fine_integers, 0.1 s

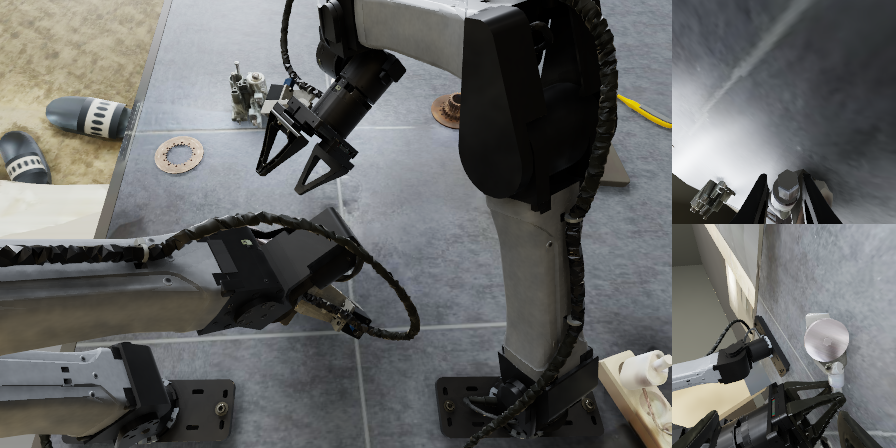R 268 66 138, -54 65 -53, 24 -49 -84, 82. L 180 52 33, 50 -7 -86, -69 56 -45, 26. Camera -43 9 554, 50 -2 -87, -1 -100 1
26808,6587,13785,-20904,-6011,4853,8191,18003,5202,3343,-12279,23850,-4203,2617

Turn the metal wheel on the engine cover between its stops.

26818,6593,13794,-20887,-5997,4858,8224,16773,5759,5673,-12245,23987,-3848,3466
